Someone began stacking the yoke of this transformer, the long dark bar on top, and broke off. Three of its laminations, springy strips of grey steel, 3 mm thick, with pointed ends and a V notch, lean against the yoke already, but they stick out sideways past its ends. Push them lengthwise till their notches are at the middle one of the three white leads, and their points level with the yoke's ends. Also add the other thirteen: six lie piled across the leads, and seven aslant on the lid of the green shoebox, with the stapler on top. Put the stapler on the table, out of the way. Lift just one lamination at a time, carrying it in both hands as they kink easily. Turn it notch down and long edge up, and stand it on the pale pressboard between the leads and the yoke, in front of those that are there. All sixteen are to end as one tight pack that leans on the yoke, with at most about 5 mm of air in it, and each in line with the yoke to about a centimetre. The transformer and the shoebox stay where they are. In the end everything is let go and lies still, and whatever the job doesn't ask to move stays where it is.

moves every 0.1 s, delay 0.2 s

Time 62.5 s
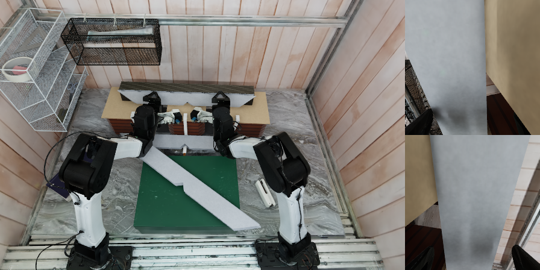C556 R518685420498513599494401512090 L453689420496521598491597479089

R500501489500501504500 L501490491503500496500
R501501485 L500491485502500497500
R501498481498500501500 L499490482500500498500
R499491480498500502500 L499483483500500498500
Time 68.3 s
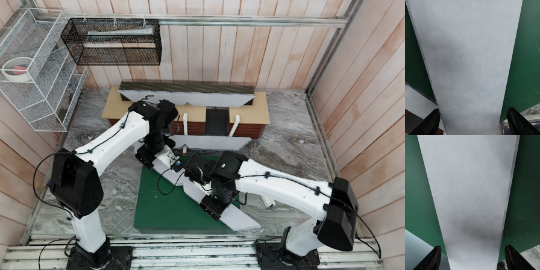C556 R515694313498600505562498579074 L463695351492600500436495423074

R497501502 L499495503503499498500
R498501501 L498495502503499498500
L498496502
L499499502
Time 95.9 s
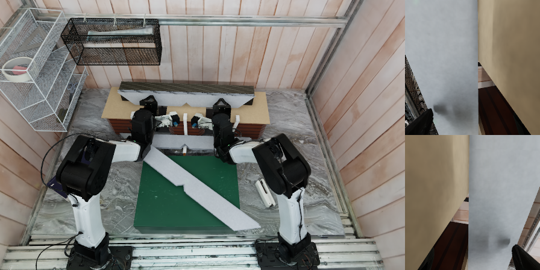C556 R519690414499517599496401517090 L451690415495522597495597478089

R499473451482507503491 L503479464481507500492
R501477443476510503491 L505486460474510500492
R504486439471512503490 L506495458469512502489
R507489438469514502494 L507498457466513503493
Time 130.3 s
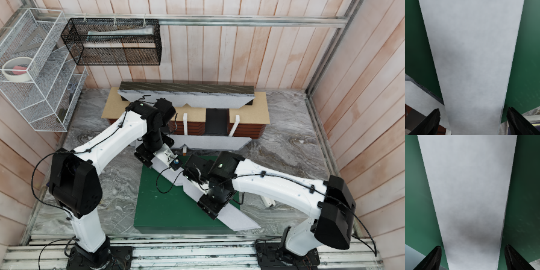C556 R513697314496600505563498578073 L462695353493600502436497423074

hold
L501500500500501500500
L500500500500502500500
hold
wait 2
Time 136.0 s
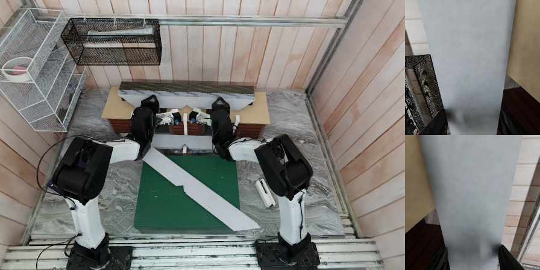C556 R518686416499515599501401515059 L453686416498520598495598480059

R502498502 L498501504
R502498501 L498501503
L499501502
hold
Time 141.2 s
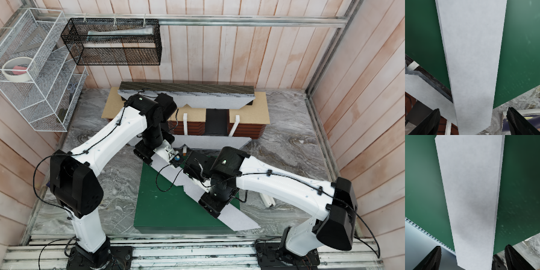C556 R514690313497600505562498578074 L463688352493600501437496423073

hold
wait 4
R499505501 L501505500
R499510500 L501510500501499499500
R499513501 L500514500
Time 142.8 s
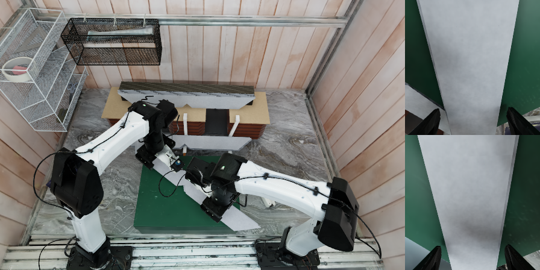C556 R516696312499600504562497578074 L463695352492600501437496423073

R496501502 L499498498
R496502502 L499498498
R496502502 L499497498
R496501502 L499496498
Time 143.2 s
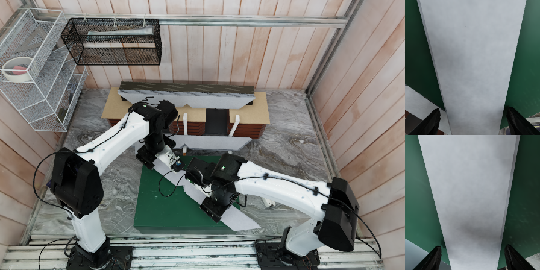C556 R515697312499600505562497578074 L463697352493600501437496423073

R496500502 L499496497
R496500502 L498496497
R496501502 L499497498
R497501502 L500498500
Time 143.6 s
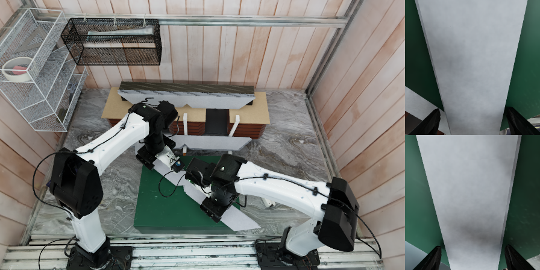C556 R515697312498600505562497578074 L463697352493600502437497423073

R498501501
hold
R500501500 L499502500
hold
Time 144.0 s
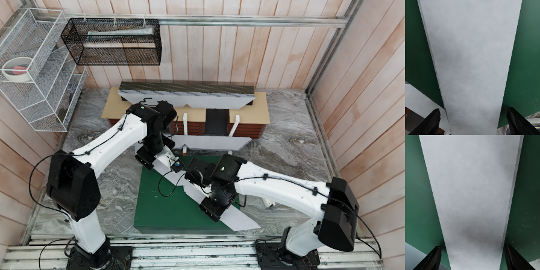C556 R514697312497600505562498579074 L463696352494600503437498422073

hold
hold
hold
R500500500501500500476 L500500500499500501476
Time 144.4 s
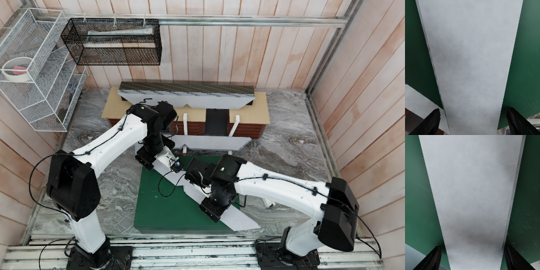C556 R514698312497600505562498579074 L463696352494600503437498422073

R500500500501500500476 L500500500499500501476
R500500500500500500487 L500500500499500500487
R500500501500500500492 L500500500500500500491
R500500501500500499492 L500500500500500500491
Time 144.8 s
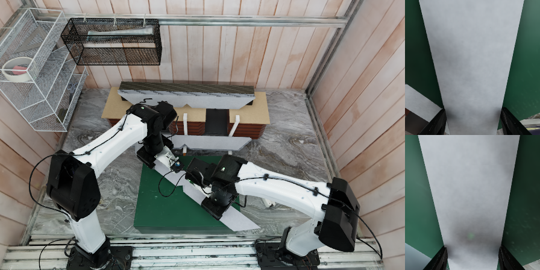C556 R514698312496600505562498579059 L463696352494600503437498422059

R500500500500500500492 L500500500500500500491
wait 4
R501498500 L499498499
R502496500500500498490 L499496499499500501490
R507486507505498493490 L499486504503499497490
R512476514509497488490 L499477510507498494490
R516463528517494482490 L500465520516496488490
R519457540524491476490 L500453528523494483490
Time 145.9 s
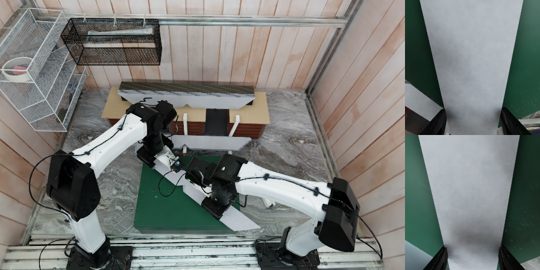C556 R515693314499600508561494579059 L463693353497600506438502422059

R515458551529489475490 L498450536528492480490
R512461557530487476490 L498454540529490480490
R506471567530485479490 L498467547530489481490
R502477575531483481490 L499474555531487481490
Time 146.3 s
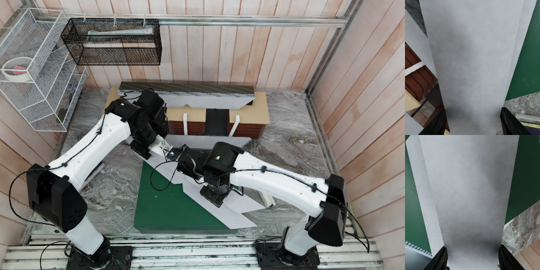C556 R516682326512595530552468579059 L461680360510596528446529421059

R499482583532482482490 L498478559533486482490
R496482587534482484490 L497476561534485483490
R494480588535482485490 L495472560536484484490
R492479589537483486490 L494468559537484485490
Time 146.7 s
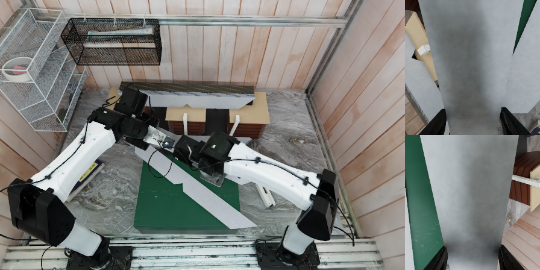C556 R517676347518581555534442574059 L458677373517583552464555425059

R489473589539483488490 L493466558538483487490
R488465589540483490490 L493463557539483488490
R488456586542483492490 L492461554540483488490
R489450583544483492490 L491461553541482489490
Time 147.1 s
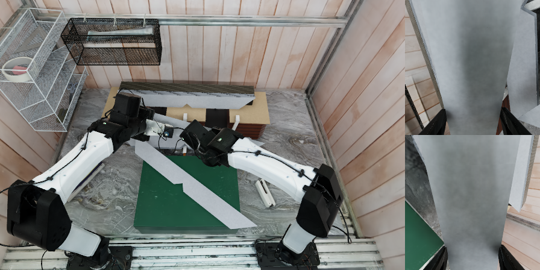C556 R518677372516561578518421559059 L455675388514564576480577439059

R490451579544483493490 L492464552540482490490
R490452576544483494490 L491466550540481491490
R492468572538485496490 L492476544535483494490
R493484569533486498490 L493486538531486496490
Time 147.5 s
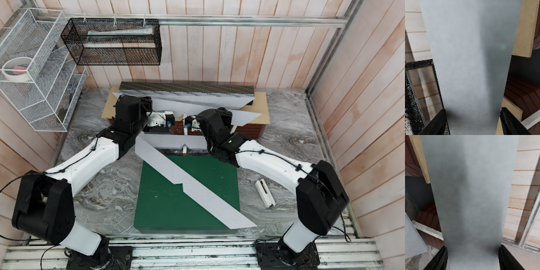C556 R517669394505532595505405532059 L453670402505536593494593464059

R496504552523491499490 L496504530521491498490
R497519535513496500490 L498519524512494499490
R499521520508499500490 L496523516507496500490
R499522513505500499490 L496523512504497500490
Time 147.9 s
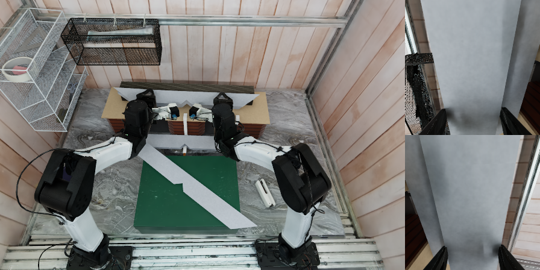C556 R518675412498515599501401515059 L453675413499519598497598481059

R499516510505500499490 L495517509503497501490
R498513509504499499490 L497515507503498501490
R498510508504499499490 L496512506503498501490
R498508507504499498490 L496510506502498501490
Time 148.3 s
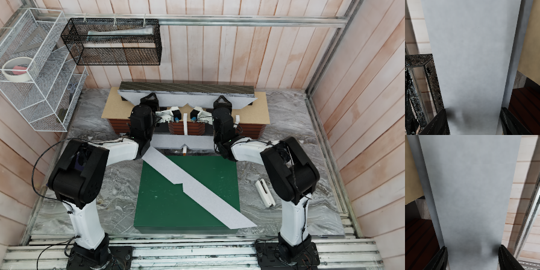C556 R519683415499516599501401516059 L454683415498520598497598480059

R497505506504499498490 L495507505502498501490
R497503505504499498490 L496505504502498501490
R497501505504499498490 L496503503502498501490
R497500504504499498490 L496502503502498501490
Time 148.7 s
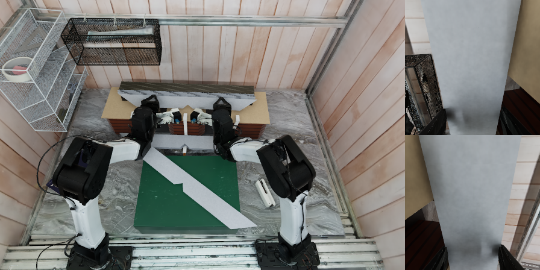C556 R519685415499516599501401516059 L454685416498520598497598480059

R498500504504499498490 L496502503502498501490
R497499504504499498490 L496501503502498501490
R497499504504499498490 L496501503502498501490
R497499504504499498490 L496501503502498501490
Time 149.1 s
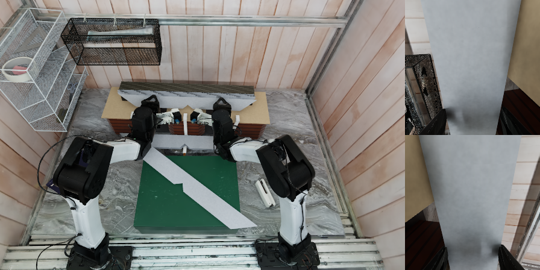C556 R519686415499516599501401516059 L454686416498520598498598480059

R498499503503499498490 L496501502
R499498502 L497500501
R499499502 L498500500
hold
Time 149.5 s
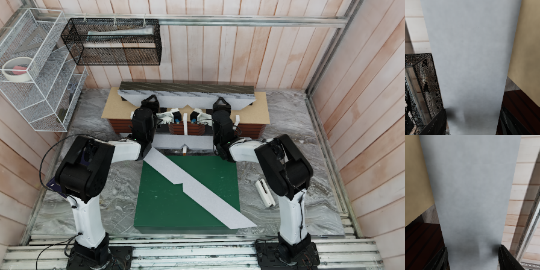C556 R518686416498513599501401513059 L453686417497517598498598482059

hold
hold
hold
hold
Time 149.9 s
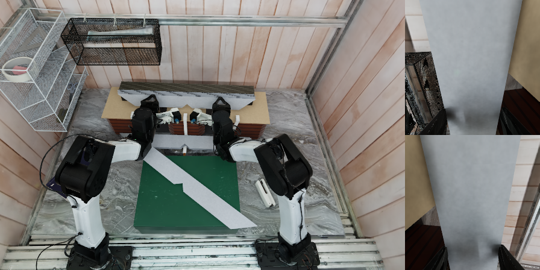C556 R518686416497512599501401513059 L453686417496517598497598483059

L500502500
L500503500
L500503500
L500503500
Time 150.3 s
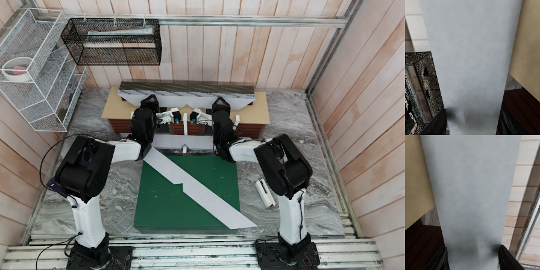C556 R518685416497512599500401512059 L453686417496517598498598483059

L500503500
L500503500
L500503500
L500503500
L500503500
L500503500
L500503500
L500503500
L500503500
L500503500
L500503500
L500503500
L500503500
R501500499499501500533 L500502500500500501532
R501501499499501500533 L500502500500500501532
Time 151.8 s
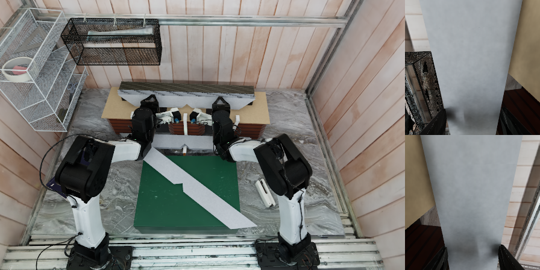C556 R518685417497512599499401512059 L453686417496517598498598482059

R501499500500501504521 L501500500500500499522
R500497500501501508500 L501489500504500496500
R499496500502500509500 L501489500504500496500
R498496500502500509500 L501489500504500496500
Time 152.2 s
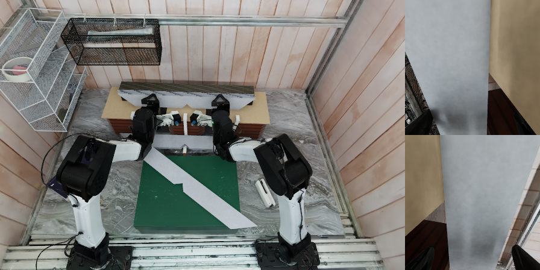C556 R518687416499514599491401514090 L452689417496521598493597479089

R498496498502500508500 L501489497503500496500
R498496495502500506500 L501489495503500496500
R499496490502500504500 L501490490503500497500
R500496485501500503500 L500490485503500497500
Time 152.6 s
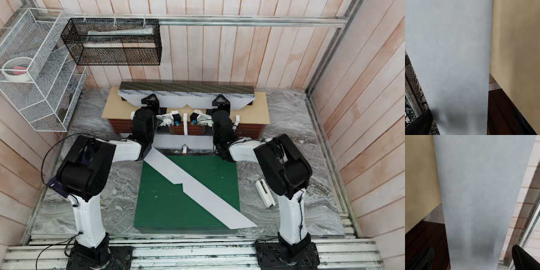C556 R518686416499514599496401514090 L452689417496521598494598479089

R499495481500500503500 L500488482501500498500
R499489480499500503500 L499487483499499498500
R499479471494502504500 L500483479493501499500
R501477461489504503500 L501480473488503499500
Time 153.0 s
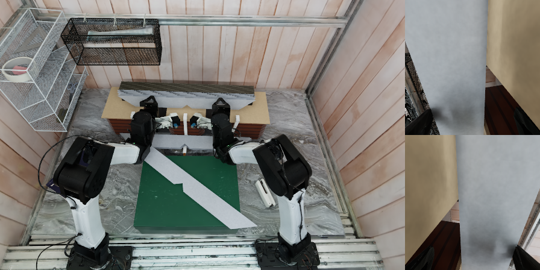C556 R518689413499516599496401516090 L451689413496521598495598479090

R502479448481508503491 L503477467482506500492
R504486440476511503491 L505480464477509500492
R507495437471513502490 L507490463472512502489
R510499436469514502494 L508494463469513503493
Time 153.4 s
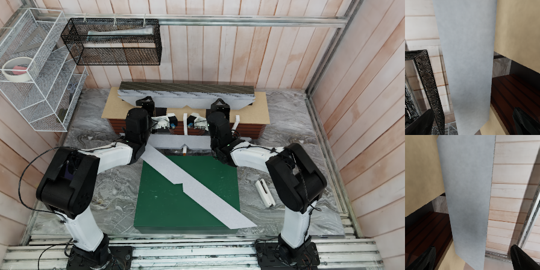C556 R516680401501528596502404528082 L451682405500533594494594467083

R514504431468516502494 L508499460468514505493
R516507426467517502500 L506502456468514506500
R517512420467517502500 L504507451468514508500
R519514417467518502500 L504509448469515509500
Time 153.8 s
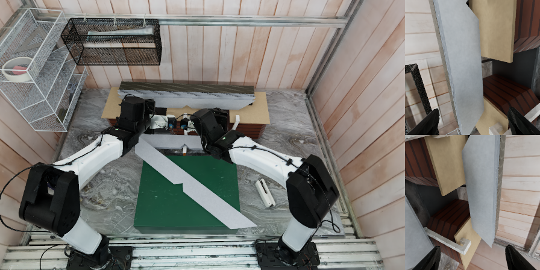C556 R513677385508553585512415552074 L454679397509557581486582444074

R518517415467518504500 L505510446470516510500
R517518414467518505500 L506508446470517510500
R514519415468518506500 L508507445471517511500
R513518415468518507500 L509510446471517512500
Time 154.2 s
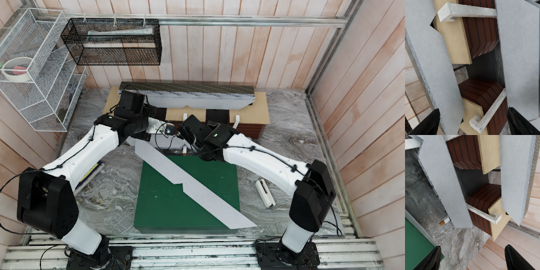C556 R513680361514576563528436572074 L455680384513580559471560425074

R510515416469518508500 L510516443470518513500
R508511417470518510500 L509518442469518515500
R507507420471518512500 L507516443470517515500
R507504422472517513500 L507513444472516516500
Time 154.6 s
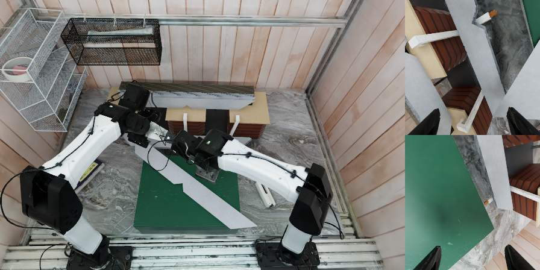C556 R512686342513590541542457580074 L458683373511592538456539419074

R509507431474515512500 L504514449473514516500
R509511438475512511500 L502514454475512516500
R509511452479509508500 L497511464480509514500
R506508464483507507500 L494508471484507512500
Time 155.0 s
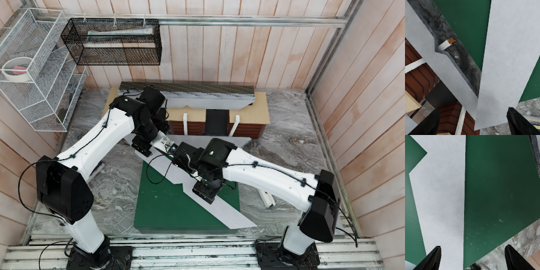C556 R511688323503598519557483580074 L463687361503599515442514420074

R504503476489504505500 L493502478489505509500
R505501483493502503500 L494498484493504507500
R507500487495501501500 L495497487495503505500
R509499488496501500500 L496498489496503504500
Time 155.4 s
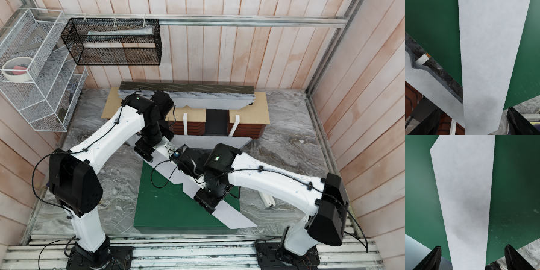C556 R510691317497600508562495578074 L463690357496600505438501421074

R510499489496500499500 L496498490496503504500
R510499489496500498500 L496498490496503504500
R509499491497500498500 L497498491497502503500
R508500493497500498500 L497500493497501502500
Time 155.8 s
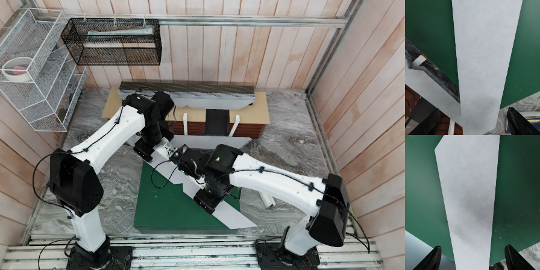C556 R511691316496600507563497578074 L462689356495600503437499422074

R506500495 L498500496
R504500497 L499500498
R502500499
hold
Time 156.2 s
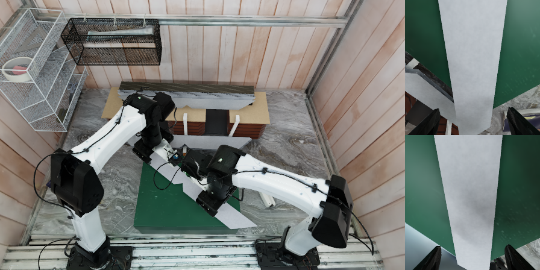C556 R513691314498600504563498578074 L462689354493600501437496423074

hold
hold
R499506501 L500505501
R499511501 L500511501501500499500
R498514501501499501500 L499515501
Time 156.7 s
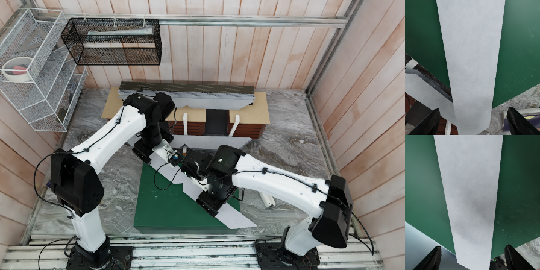C556 R513691314498600504563498578074 L462689353493600501437496423074

R495513503502499503500 L499517500
R493510504503499504500 L499512502503500499500
R492507504503500504500 L500508502503500498500
R492505505503500504500 L500505502503500498500
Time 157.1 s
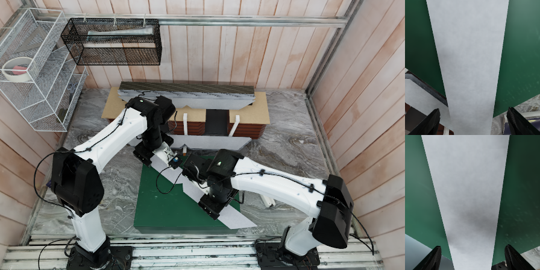C556 R515696313500600503563497578074 L461694353492600500436495423074

R492504504502499503500 L499502502503500498500
R493503504502499503500 L499501501503500498500
R494503504502499502500
R495503503 L499500499
